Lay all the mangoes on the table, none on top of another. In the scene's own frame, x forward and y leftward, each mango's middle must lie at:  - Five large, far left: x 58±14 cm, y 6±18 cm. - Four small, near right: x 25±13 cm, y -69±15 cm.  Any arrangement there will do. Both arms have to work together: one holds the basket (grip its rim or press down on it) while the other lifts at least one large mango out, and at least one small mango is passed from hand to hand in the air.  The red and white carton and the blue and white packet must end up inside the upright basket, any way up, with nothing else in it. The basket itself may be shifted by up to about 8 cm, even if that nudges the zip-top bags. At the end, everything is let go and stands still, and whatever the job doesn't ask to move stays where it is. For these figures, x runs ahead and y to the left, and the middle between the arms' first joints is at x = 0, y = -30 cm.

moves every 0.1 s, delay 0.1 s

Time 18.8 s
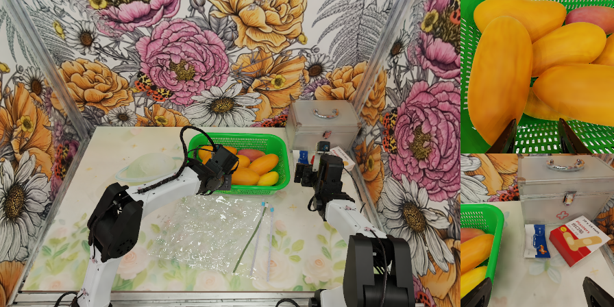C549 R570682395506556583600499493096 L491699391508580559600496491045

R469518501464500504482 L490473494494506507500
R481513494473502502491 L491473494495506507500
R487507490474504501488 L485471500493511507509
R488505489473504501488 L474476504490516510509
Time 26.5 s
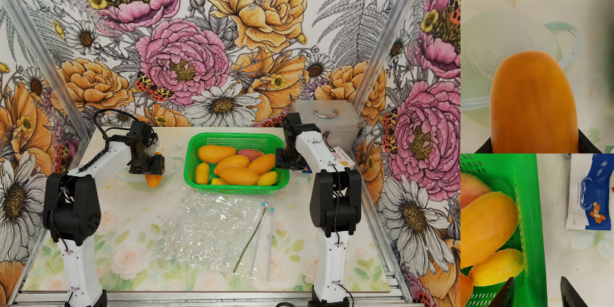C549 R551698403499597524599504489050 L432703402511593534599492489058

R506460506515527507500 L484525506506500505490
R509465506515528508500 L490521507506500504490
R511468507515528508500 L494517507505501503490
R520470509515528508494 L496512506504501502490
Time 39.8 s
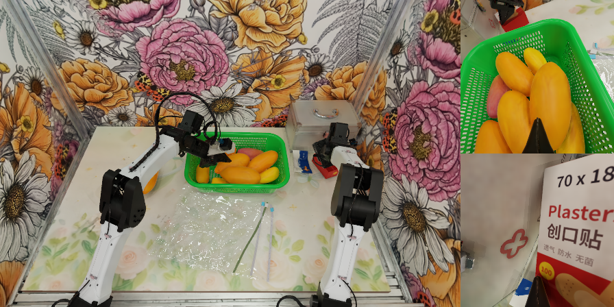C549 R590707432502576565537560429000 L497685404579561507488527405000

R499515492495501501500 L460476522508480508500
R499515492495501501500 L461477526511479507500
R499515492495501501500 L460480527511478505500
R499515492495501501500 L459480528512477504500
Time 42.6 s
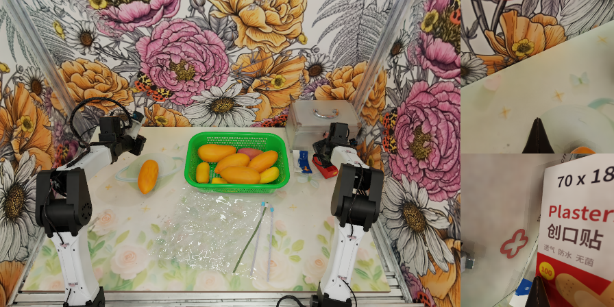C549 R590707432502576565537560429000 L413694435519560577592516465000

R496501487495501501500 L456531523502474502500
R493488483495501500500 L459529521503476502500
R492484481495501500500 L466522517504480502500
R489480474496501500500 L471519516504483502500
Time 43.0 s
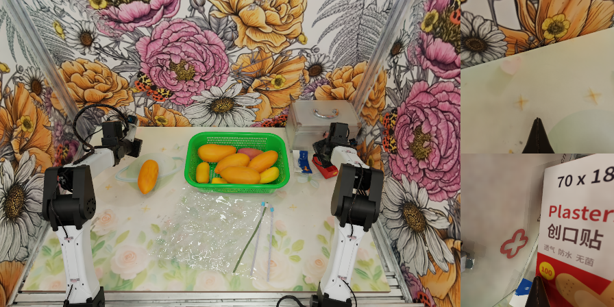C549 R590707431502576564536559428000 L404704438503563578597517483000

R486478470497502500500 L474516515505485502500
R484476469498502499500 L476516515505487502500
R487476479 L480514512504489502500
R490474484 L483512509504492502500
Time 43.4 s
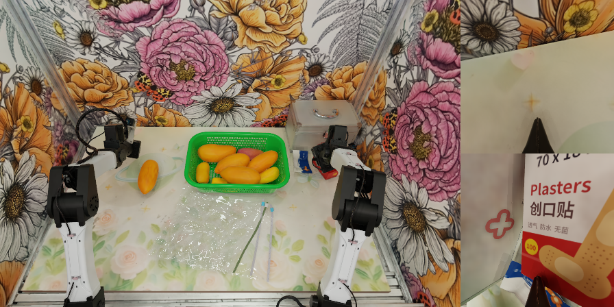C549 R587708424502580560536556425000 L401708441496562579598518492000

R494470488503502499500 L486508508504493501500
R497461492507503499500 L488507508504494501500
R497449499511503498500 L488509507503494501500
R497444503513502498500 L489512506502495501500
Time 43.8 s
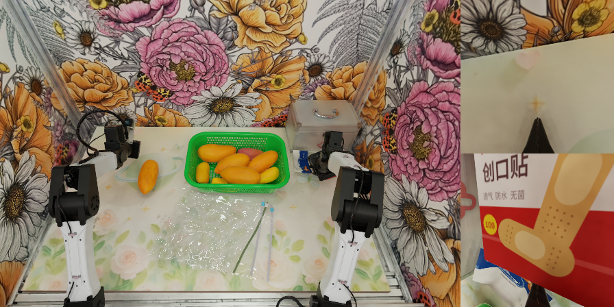C549 R584713416500585552535549420000 L399709442493560580598518495000

R497445504513502498500 L489512505502495501500
R497449503512502498500 L489511505502495501500
R497453502511502498500 L489510505502495501500
R497454504511502498500 L489510505502495501500
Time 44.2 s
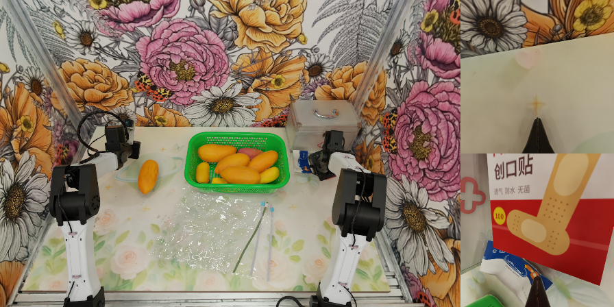C549 R583710415500585553536550421000 L399710442493560580598518495000

R499454506512502498500 L490510504501495501500
R500454508512502498500 L490510504501496501500
R501455508512502498500 L490509504501496501500
R501454509512502498500 L490509504501496501500
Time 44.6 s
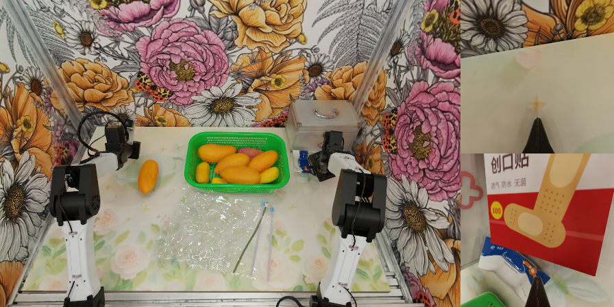C549 R582710414500585553536549421000 L399710442492560580598518496000

R501454509512502498500 L491508503501496501500
R501457509512502498500 L494503503502497501500
R501465508510501498500 L497497503
R501478506507501498500 L500495502
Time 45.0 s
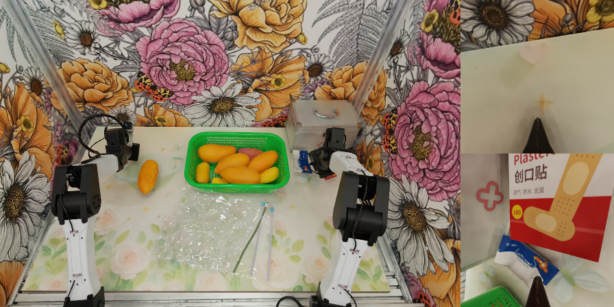C549 R582703415501582558535554423000 L396714443489560580598519499000

R501491503503501499500 L501497501
hold
R501502500
hold
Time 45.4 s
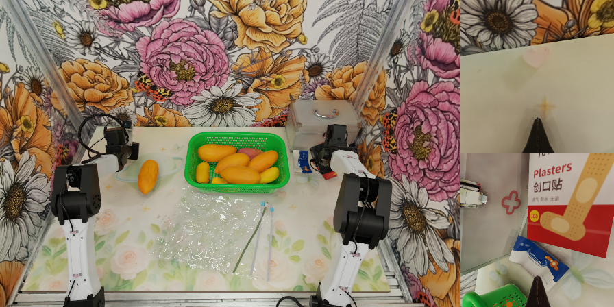C549 R583698416502579562535557426000 L396713443488558581598519500000

hold
R500502500
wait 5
L508488495497504501500
L515476490495508502500
L514473490495508502500
L523461490496513503500
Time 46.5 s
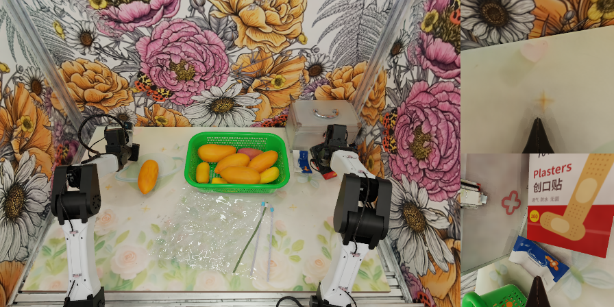C549 R583698416502579562535557426000 L397713441490563577598520497000

L531456490496518504500
L540457489494522504517
L545458487493525504517
L546462485493527504537
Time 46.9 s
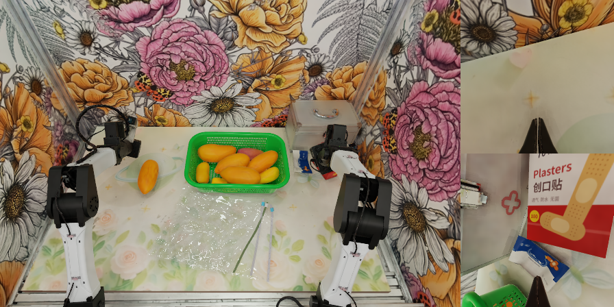C549 R583698416502579562535557426000 L405703439500566575596522481017

L546466482493528504525
L547469481494529504537
L547470480495529503524
L549469480496529503532
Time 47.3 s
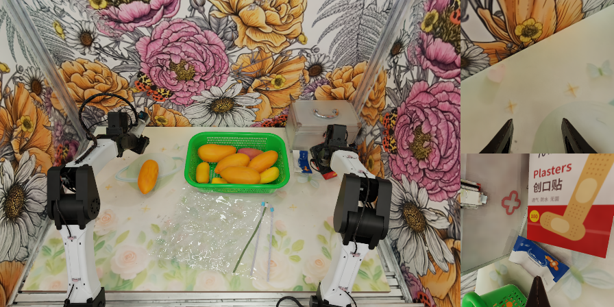C549 R583698416502579562535557426000 L415697437513570570589523460058

L549468480498528502520
L549468480500526501511
L549469479501524501500
L549470479502522501500
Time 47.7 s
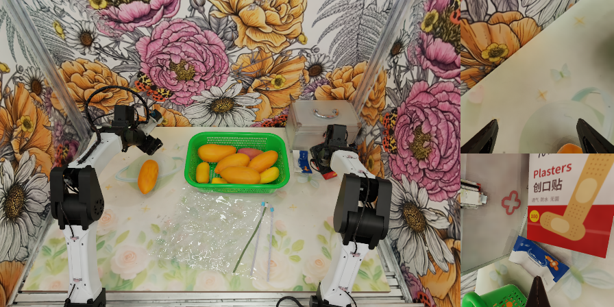C549 R583698416502579562535557426000 L429692433529573562575523438084

L548467481503521500500
L548466481505520500500
L547465482505518499500
L546467481506517499500
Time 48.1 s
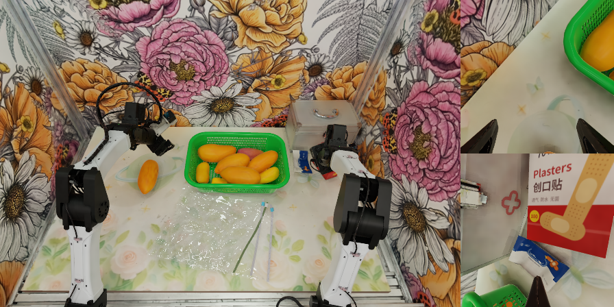C549 R583698416502579562535557426000 L443687429538572557563525426084

L547467482506516499500
L547468482506515499500
L546468482507513499500
L546468483507512499500
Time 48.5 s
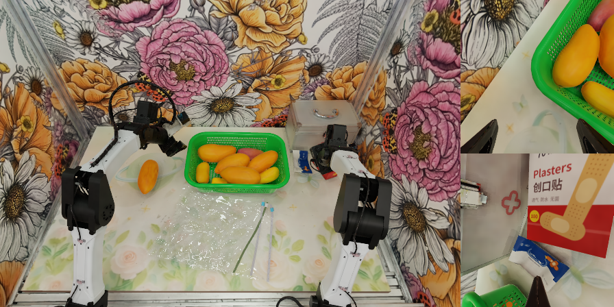C549 R583698416502579562535557426000 L454684426545571555554527420084

L545468483507511499500
L544468484508510500500
L543468485508509500500
L542469486509508500500
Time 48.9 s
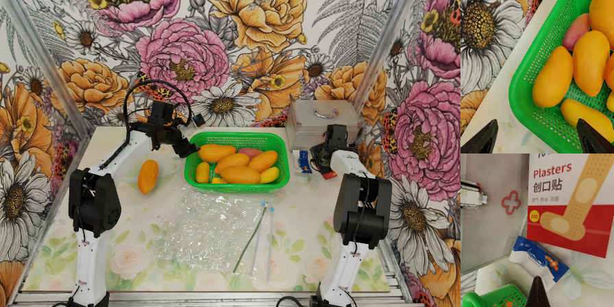C549 R583698416502579562535557426000 L469681422550569552545530416084

L541468488509507500500
L540471488509506500500
L540472488509506500500
L540479487507508501500
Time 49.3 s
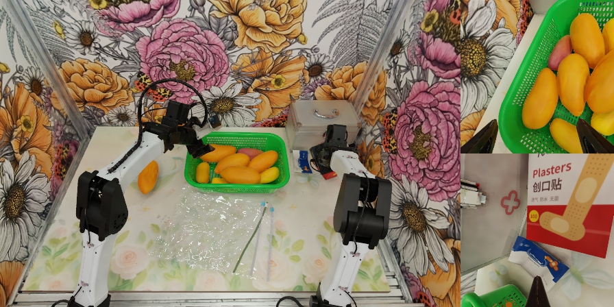C549 R583699416502579561535557426000 L482676418554566552539535415084

L540482487506509501500
R500507506 L540490486505511502500
R501515512 L540505483502514503500
R501521516 L532522480498519505500
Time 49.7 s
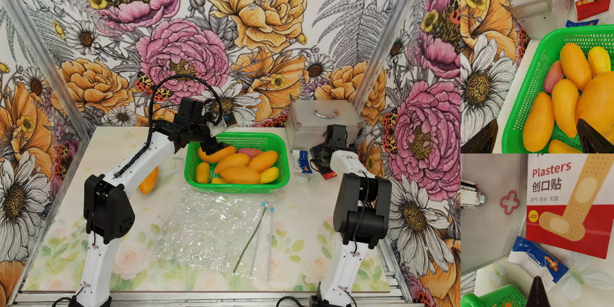C549 R583701417502580560535556425000 L497667414560560552530543415084

R501520519 L525530478495523504500
R501512519504500499500 L509534478493527502500
R502506519505500499500 L499534477492529500500
R503503516505500499500 L487536480492529497500
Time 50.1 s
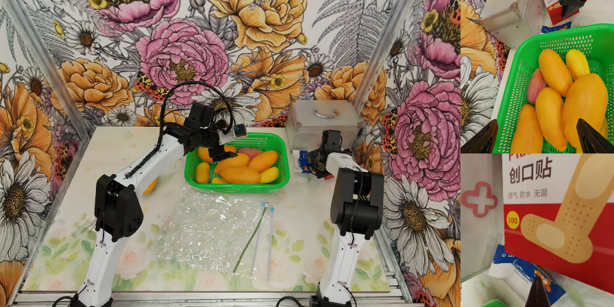C549 R583711419502581558535554423000 L503674410567564539513541410084

R504503514505500499500 L481539481491529496500
R503500511504500499500 L487533482492523496500
R503496508504500499500 L493536479491523496500
R502494506 L497533477492522495500
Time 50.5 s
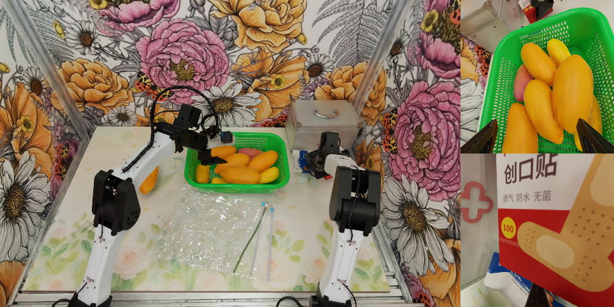C549 R583714422502580560535555424000 L495682409574563522496537407084

R502493505 L499530477492521494500
R502494504 L499521481493517494500
R502495503 L502514485495513494500
R502495503 L503510488496510495500
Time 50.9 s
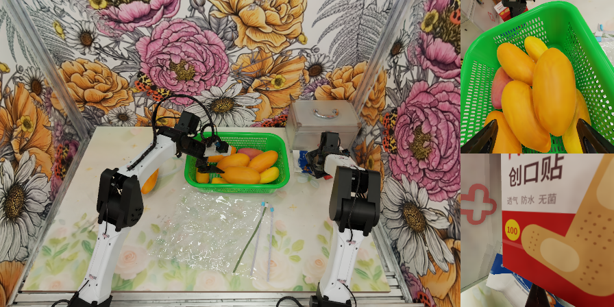C549 R583713422502579561535556425000 L495691405578562506482532407084

R501495503 L506510488496509495500
R501496502 L507512488495508496500
R501496502 L507513488495507496500
R501496502 L507513489495506497500
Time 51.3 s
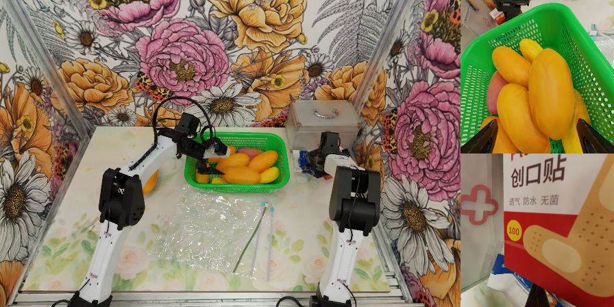C549 R583713423502579561535557426000 L496693405580560502478533408084

R500497502 L507511489495506496500
R500498501 L506512490495506496500
L505510491496505497500
L504507492496505497500
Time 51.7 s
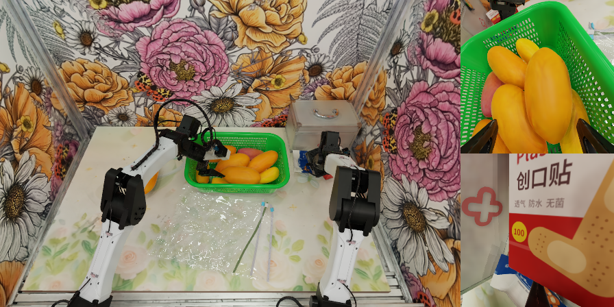C549 R583712423502579562536557426000 L496695404581559500477532408084

L504504492497504497500
L504503492497504497500
L503504491496504498500
L503504491496504498500
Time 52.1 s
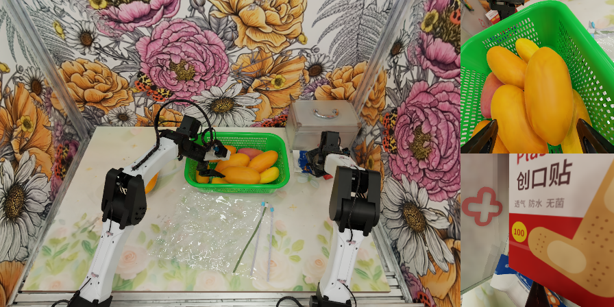C549 R583712423502579562536557426000 L497696404581558500476533409084

L502505492496503498500
L502504493496502499500
L501502495
L501502497
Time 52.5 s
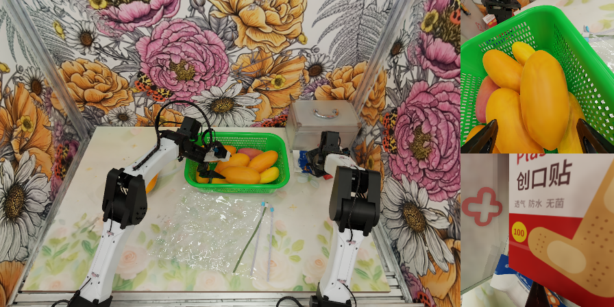C549 R583712423502579562536557426000 L497696403582556496474530408084

L500502499
hold
hold
L501497501
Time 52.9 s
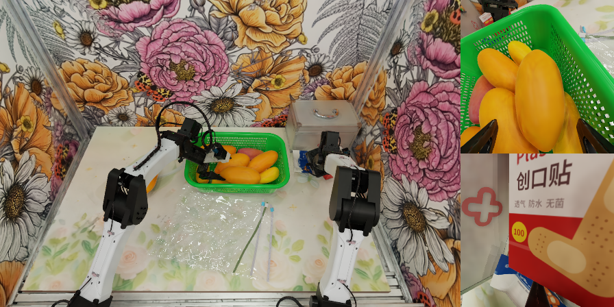C549 R583712423502579562536557426000 L497697402582557494474528408084

L501497501
L500498501
L500498501
L500498501
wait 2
R506499504 L507504501497497501500
R512499508 L516508501493493502500
R516498513 L523514501492492502500
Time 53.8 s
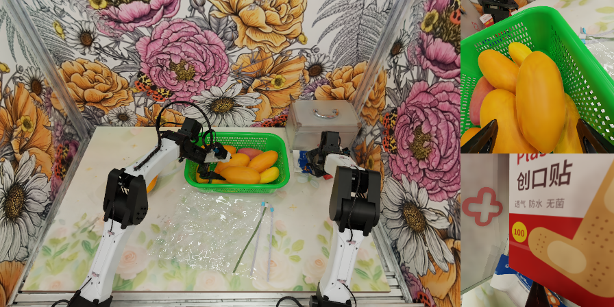C549 R584712424502578562536557426000 L498697402582556494474528407084

R518502516 L525520501491492503500
R517509513496499502500 L522523503493493503500
R515513511495499502500 L518522506496494503500
R508516504494499502500 L513518507498495502500
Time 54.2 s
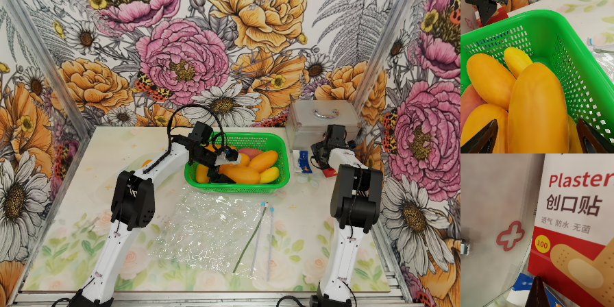C549 R589708430504576565536560428000 L507701400582557493477521405084

R503518498494499503500 L512514508500496502500
R499518494494499503500 L511513507500497501500
R498518494494499503500 L511513506500497501500
R498518494494499503500 L509513505500497502500
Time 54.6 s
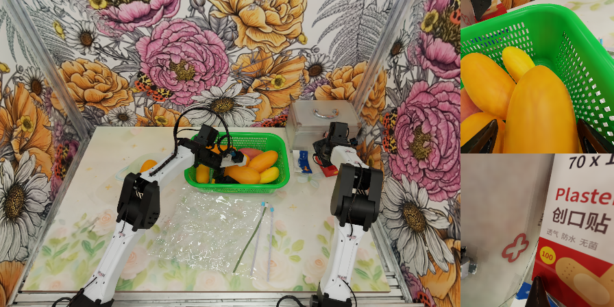C549 R591707432505575565536560429000 L511704401582557493479520404084

R498518494494499503500 L507513504500497502500
R499518494494499502500 L504509505501497502500
R498517494495499502500 L501508505501497502500
R498517494495499501500 L499508505500497502500
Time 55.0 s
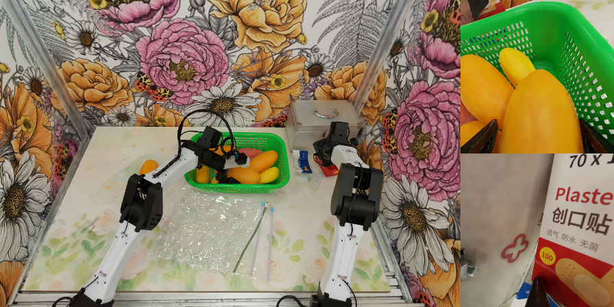C549 R591707432503576565536560428000 L513705400582557494479520404084

R498516493495500501500 L499508505500497502500
R498515493496500501500 L499508505500497502460
R499515493496500501500 L498508505500497502460
R498515493496500501500 L497507505500498502460
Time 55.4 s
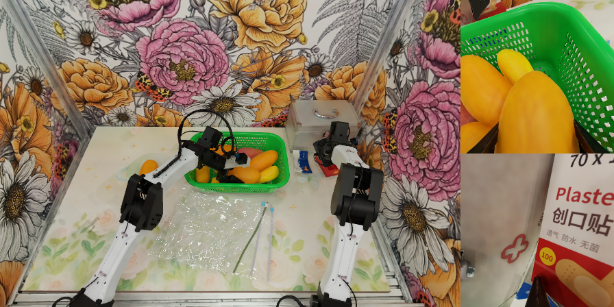C549 R591707432503576565536560428000 L514705401582557494479520404067

R498515493496500501500 L496506504500498501460
R499515494496500501500 L495504503500499501460
R499514494496500501500 L494503502500499501460
R498514494496500501500 L493497501
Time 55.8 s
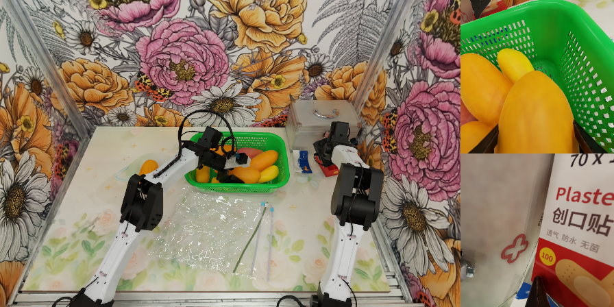C549 R591708432502576565536560429000 L514706401582557495480520404066

R498514494496500500500 L493492501
R498514494496500500500 L491486501500499502490
R499514494496500500500 L489482501500498502490
R499514494496500500500 L489479502
R499514494496500500500 L488476503501498501490
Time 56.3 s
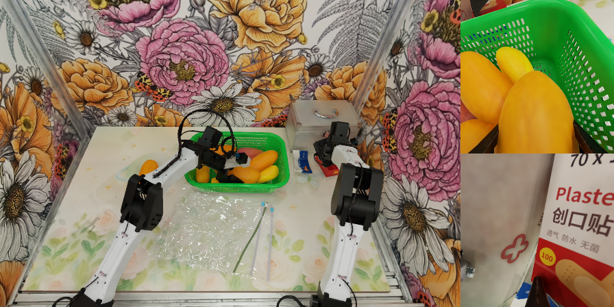C549 R591708432502576565536560429000 L513706401581558495480519404066

R499514493496500501500 L488473503502498501490
R499514493496500501500 L489470504503497500490
R498514494496500500500 L489468504503498500490
R499515494496500500500 L489465504504498499490
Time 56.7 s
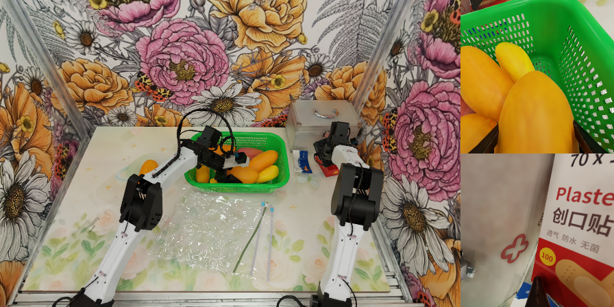C549 R591708432502576565536560429000 L512706401580560495481517403066

R499514494496500500500 L490466504504498499490
R499515493496500500500 L492467504504498499490
R498514494496500500500 L493468503504499499490
R498515494496501500500 L494470502504499498490
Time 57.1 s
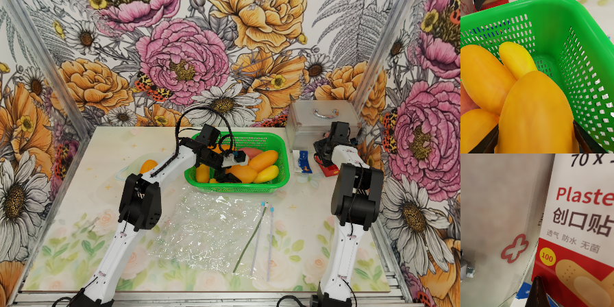C549 R591708432502576565536560429000 L510705401579561496482516403066

R498515493496501500500 L495469502504499498490
R499515493496501500500 L495470502504499498490
R499514493496501500500 L496473502504500498490
R499515493496501500500 L497483501
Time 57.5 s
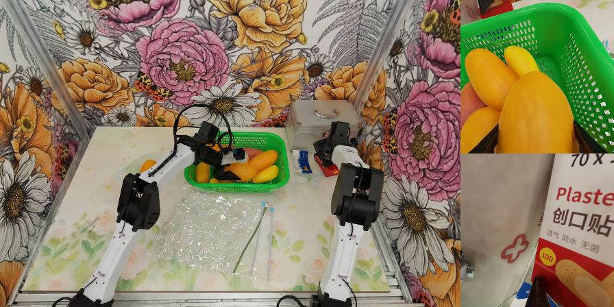C549 R591708432502576565536560429000 L510700402580560498483519403066

R499515493496501500500 L499495499
R499514493496501500500 L501502499
R498514493496501500500 L501503498
R499514493496501500500 L502502499
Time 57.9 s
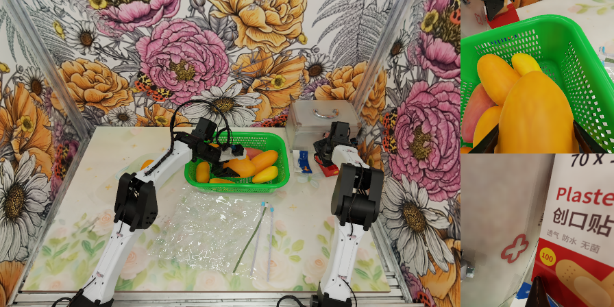C549 R591708432502576565536560429000 L509696402580560499484520403066

R499514493496501500500 L502503499
R499515493496501500500 L502503500
R499515493496501500500 L502503500
R499515493496501500500 L501502500
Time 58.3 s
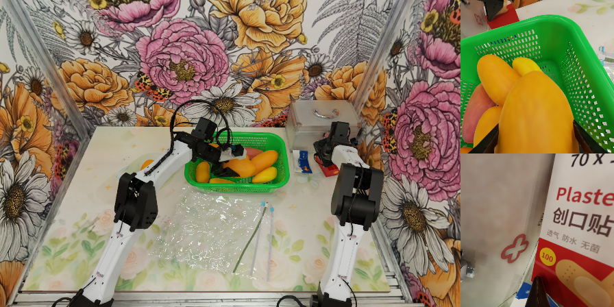C549 R591708432502576565536560429000 L509696402580560499483521404066

R498515493495501500500 L501504499
R499514493496501500500 L501505499
R499514493496501500500 L501505499
R498508493496501500500 L498499500
R498501493495502500500 L496494501499499500490
R496496492495504500500 L489485502501496501490
R494489491496507500500 L482478504502493502490
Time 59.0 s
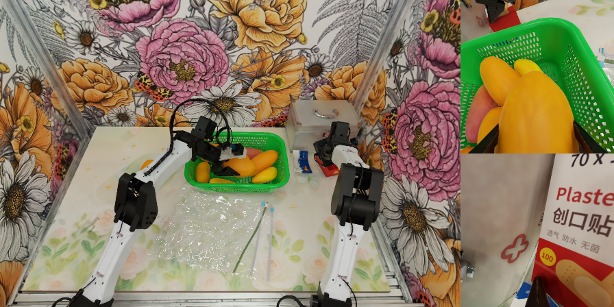C549 R591707432502576565536560428000 L509695402580560499483521404066

R492488488496514500500 L472470507505488504490
R487486486497519499500 L466458514509485504490
R485491484497520499500 L462453518513482503490
R484497484498518500500 L462456520514481503490
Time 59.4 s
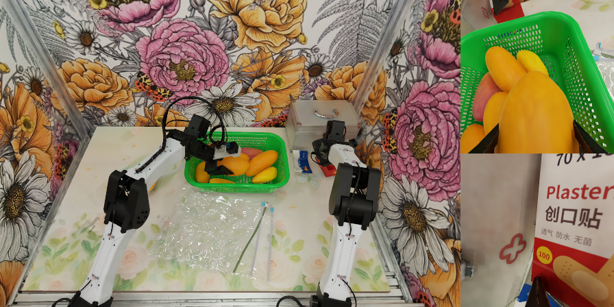C549 R590707432510577563529558424000 L501690402578563506490522403066

R490503486499513500500 L460465520513480503490
R498508489499510500500 L461469521513479503490
R502511490499507501500 L459472521513478502490
R501516491498505501500 L458471522514478501490
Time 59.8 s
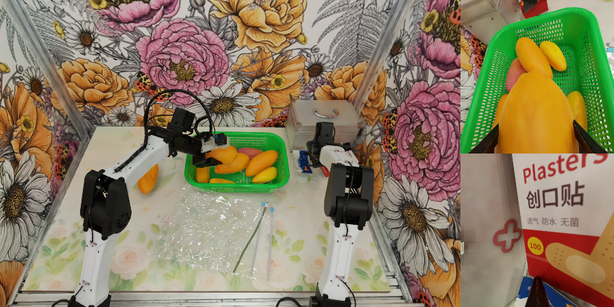C549 R587708431517576562521559422000 L489681406572564527506533406066

R501521491497503501500 L458469523514478500490
R500525490496502501500 L457468525513478500490
R498525489495501502500 L456471524511477499490
R496525488494501503500 L454475523509477499490
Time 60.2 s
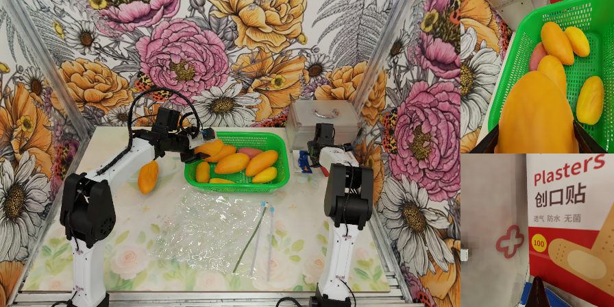C549 R588709432519574564521561423000 L478676410566562543520541411066

R495523488493501503500 L453480521506477499490
R498496499 L453482522505478499490
R498488503503501501500 L453486521502478498490
R498488503503501501500 L452489520500478498490
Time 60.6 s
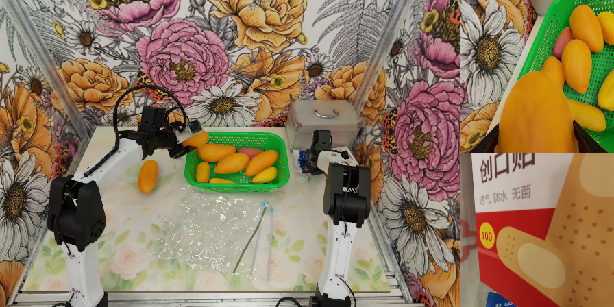C549 R587718428518580557520554418000 L465674416556560557536544418066

R498488502503501501500 L452493518498478498490
R499488502503501501500 L453496517496478498490
R499488502503500500500 L454500517494477499490
R500489502 L455503518493477499490
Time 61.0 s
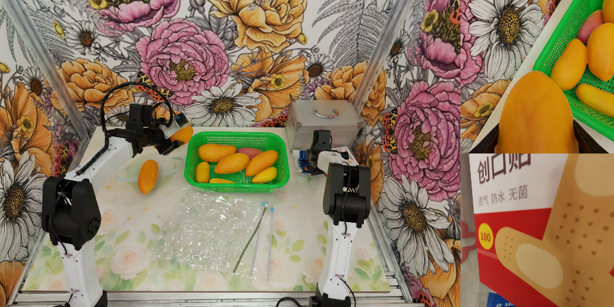C549 R587718428518580557518554418000 L450674421544563564553539425066

R500489502 L455507520493477498490
R500489502 L455518520492477498490
R500489502 L454526519491476498490
R500489503 L455527519492476498490
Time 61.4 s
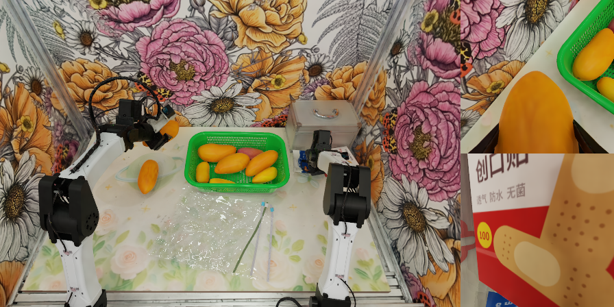C549 R587718427518581557518554418000 L440675425534565568566535433066

R501490504503500499500 L456523519495476498490
R502490506504500499500 L456520520497476498490
R502490506504500499500 L456520521500476497490
R502492505503500499500 L456520523502476497490
